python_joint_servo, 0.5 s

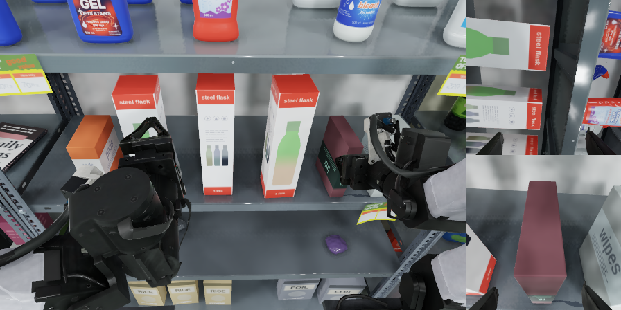R joints -9 82 9 45 -11 -6, 326 -245 -241, 89 7 -45, 7 -100 0, 70. L joints -68 33 3 36 -74 -88, 210 143 -86, 99 11 3, -4 7 100, 70. Camera -127 48 200, 73 -4 -68, -4 -100 2
right.servo_j([-0.149, 1.430, 0.156, 0.785, -0.188, -0.098])
right.gripper.move(0.070)
left.servo_j([-1.188, 0.576, 0.060, 0.630, -1.291, -1.527])
left.gripper.move(0.070)

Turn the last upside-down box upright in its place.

right.servo_j([-0.126, 1.661, 0.261, 0.925, -0.169, -0.084])
right.gripper.move(0.069)
left.gripper.move(0.069)
